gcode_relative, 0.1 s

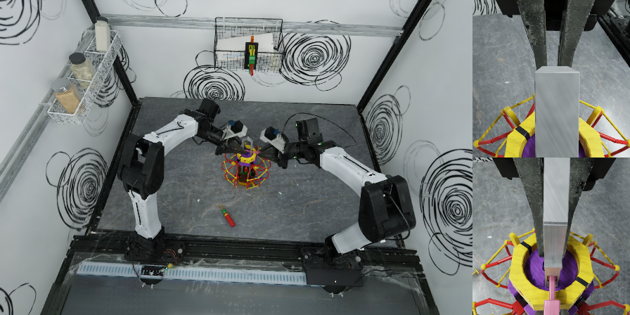R 306 -51 199, 17 86 -48, 98 -19 0, 10. L 319 12 196, -18 -88 -43, -98 19 1, 11. Camera -197 24 930, 55 1 -84, 4 -100 1

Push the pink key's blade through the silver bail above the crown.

T1 G91 G1 X0.4 Y0.0 Z0.0 A0.0 B0.0 C0.0 S0.0
T2 G91 G1 X-0.1 Y-0.6 Z1.1 A-0.2 B0.0 C0.0 S32.0
